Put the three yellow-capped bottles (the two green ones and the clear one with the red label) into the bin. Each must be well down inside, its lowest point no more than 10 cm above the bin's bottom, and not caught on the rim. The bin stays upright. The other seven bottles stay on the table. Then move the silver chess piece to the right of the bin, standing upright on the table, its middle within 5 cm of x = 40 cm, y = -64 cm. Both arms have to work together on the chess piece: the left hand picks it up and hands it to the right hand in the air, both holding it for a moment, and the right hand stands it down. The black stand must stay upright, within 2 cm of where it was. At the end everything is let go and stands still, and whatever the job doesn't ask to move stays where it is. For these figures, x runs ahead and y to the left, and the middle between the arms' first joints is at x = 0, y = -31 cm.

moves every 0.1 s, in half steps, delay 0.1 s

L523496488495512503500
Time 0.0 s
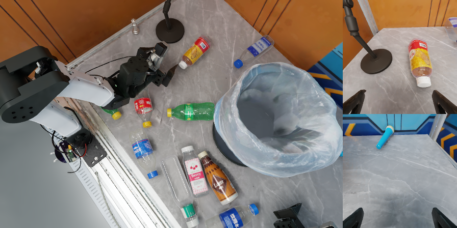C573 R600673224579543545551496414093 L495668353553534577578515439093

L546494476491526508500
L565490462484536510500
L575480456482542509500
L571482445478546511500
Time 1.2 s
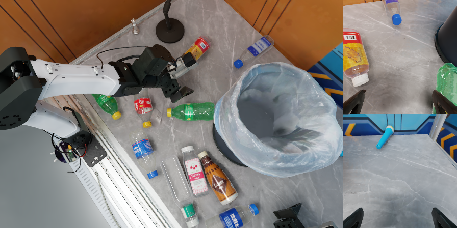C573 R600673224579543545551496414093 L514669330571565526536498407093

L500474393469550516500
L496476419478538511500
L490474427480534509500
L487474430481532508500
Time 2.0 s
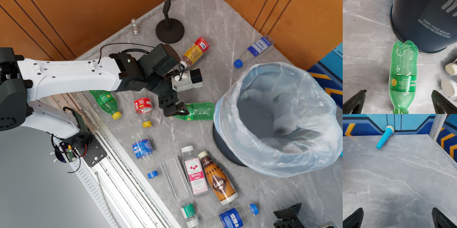C573 R600673224579543545551496414093 L512667311563577489509479403090

L496470463493518499500
L498476477494512498500
L502482488498508496500
L503484497501504496500
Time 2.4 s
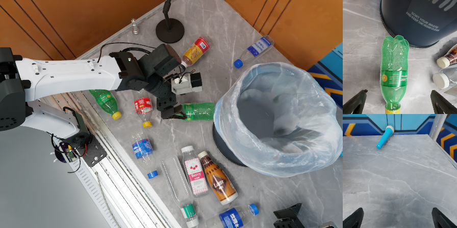C573 R600673224579543545551496414093 L511666307560578483505475403089

L505488504501502496500
L505490504503500497500
L505490504
L506490502
L505490504
L506490502
L505490504
L506490502
L505490504
L505490504
L505490504
L506490502
L506490502
L505490504
L505490504
L515510494498506496500
L524528486495510496500
L531550487491508498500
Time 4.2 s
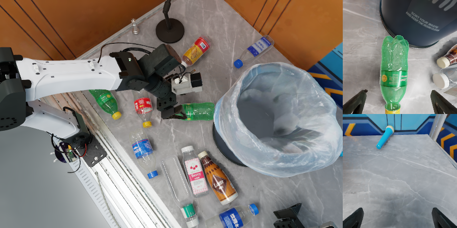C573 R600673224579543545551496414093 L511667308560578483505475403089

L534560481490506500500
L532562490498502499500
L533562501506498499500
L530550504508496496500
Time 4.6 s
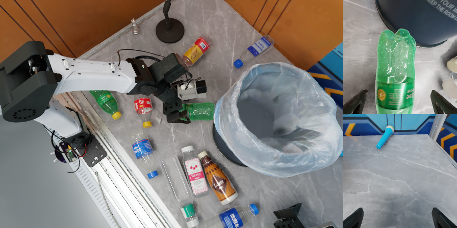C573 R600673224579543545551496414093 L515678306558579480504472404089

L527544504508496496500
L522528502507498495500
L519518502504498495500
L510508498500502497500
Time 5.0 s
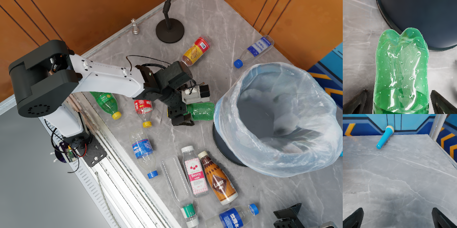C573 R600673224579543545551496414093 L518684307559579483505475403089

L502498494497504500500
L498496493497504500495
L498498493497504500495
L498498493497504500490
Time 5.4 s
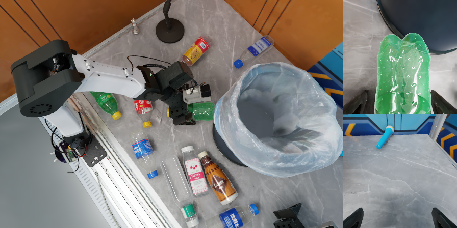C573 R600673224579543545551496414093 L519684307560578483505476403085

L499498492497504500490
L499498492497504500490
L498498493497504500490
L498498493497504500490
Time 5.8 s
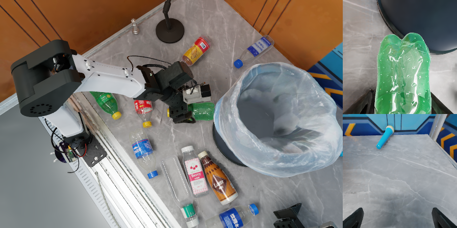C573 R600673224579543545551496414093 L519684307560578483505476403071

L498498493497504500490
L499498492497504500490
L499498492497504500490
L498498493497504500490
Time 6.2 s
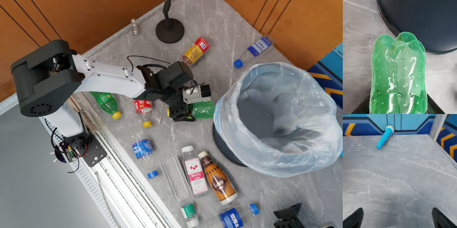C573 R600673224579543545551496414093 L519684307560578483505476403059

L498498493497504500490
L499498494497504500495
L499498492497504500495
L494466495497504500495
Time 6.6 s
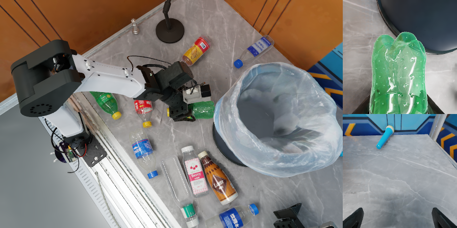C573 R600673224579543545551496414093 L519684307560578483505476403058

L487434500500504500505
L479394493497506497500
L480362486495508493500
L473354486495508493500
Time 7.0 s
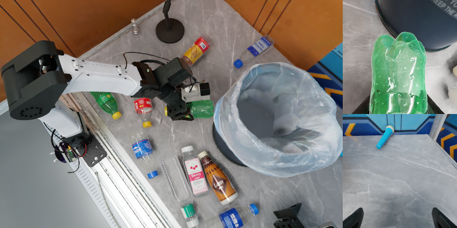C573 R600673224579543545551496414093 L517676306559579482504475403058

L463366482494508498500
L458396481495506503500
L460418483495506506500
L472456487495504506500
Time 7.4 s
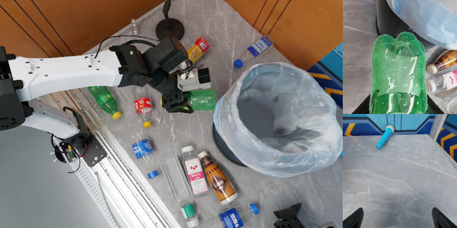C573 R600673224579543545551496414093 L515656306562576481502475403058

L482482493498502506500
L493498496
L497498500502500501500
L502496501
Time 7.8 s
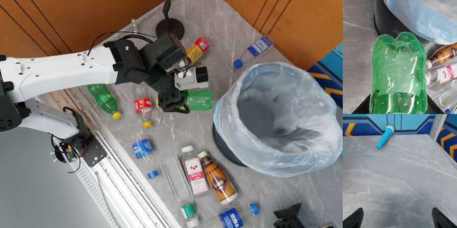C573 R600673224579543545551496414093 L512654305559578480503473404058

L500496500
L500496503
L499496504
L499496504
L500496503
L500496503
L500496503
L500496503
L500496503
L500496503
L500496503
L500496500
R491478505499500492500 L495484506502492501500
R482454509500498482500 L488472511500484503500
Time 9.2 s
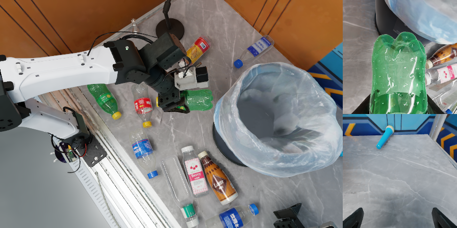C573 R600673224579543545551496414093 L512654305559579481503474404058

R476428517505496475500 L489466514499480502500
R476406519510496469500 L491462514497480500500
R481398523514498467500 L493464512496482499500
R487424515512500476500 L494474511496486499500
